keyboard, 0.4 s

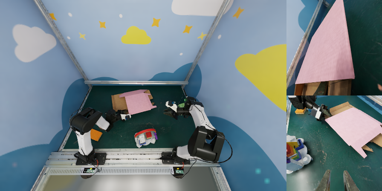R 185 621 341, -81 53 25, 30 0 95, 20. L -131 763 418, 71 29 64, 21 78 -59, 20. Camera 800, 1 78 63, 100 -2 0

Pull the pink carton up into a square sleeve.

L> s1 z15
